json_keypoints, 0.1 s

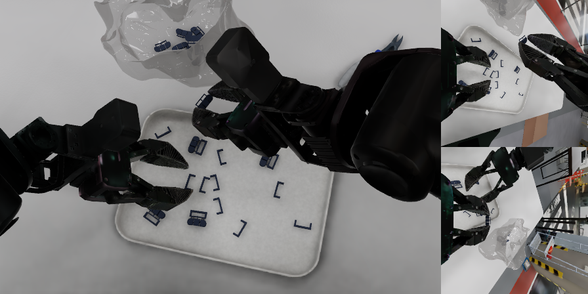R 508 73 130, 46 58 -67, 81 -59 5, 27. L 429 113 38, 12 -66 -74, -98 -21 3, 36. Camera 152 -6 852, 37 8 -92, 3 -100 -7
{"right": {"points": [452.6, 3.0, 210.2, 488.9, 86.4, 128.4, 527.0, 58.7, 130.7]}, "left": {"points": [414.0, 192.7, 126.8, 401.5, 107.3, 38.8, 456.4, 119.3, 37.3]}}

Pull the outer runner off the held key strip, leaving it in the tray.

{"right": {"points": [463.4, 12.3, 216.6, 509.5, 92.8, 138.4, 537.8, 69.9, 140.0]}, "left": {"points": [392.3, 185.7, 133.2, 390.7, 100.4, 44.1, 444.0, 120.7, 42.0]}}
